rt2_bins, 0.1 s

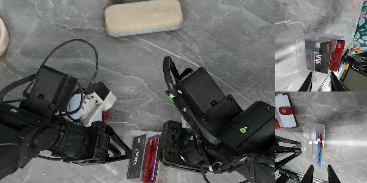R 272 -62 109, 6 37 -93, -19 -91 -38, 26. L 286 27 68, -16 -75 -65, -11 -64 76, 32. Camera 156 1 752, 34 -2 -94, -6 -100 0

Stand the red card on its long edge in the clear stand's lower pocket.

0 128 128 126 128 128 127 184 128 128 128 128 128 128 169
